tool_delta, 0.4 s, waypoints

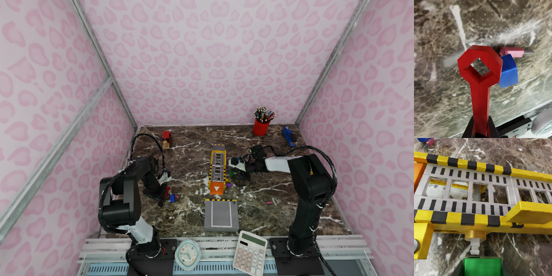R 128 845 465, -77 63 7, 10 1 100, 37. L -234 825 316, 22 94 -27, 92 -30 -26, 12. Camera 876, -1 76 65, 100 2 0

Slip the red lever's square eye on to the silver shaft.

R500500500500500500488 L549518474498507440488
